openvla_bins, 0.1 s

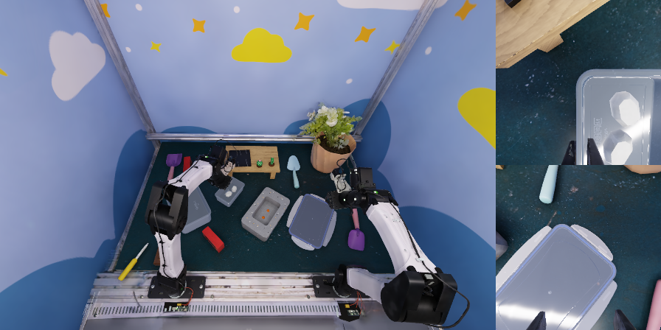R 347 137 822, -10 16 98, 98 -13 12, 48. L -114 93 958, 15 40 91, 84 43 -33, 6. Camera 880, 2 -63 -78

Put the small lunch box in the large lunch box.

128 128 128 128 128 128 130 120 123 114 128 120 116 1
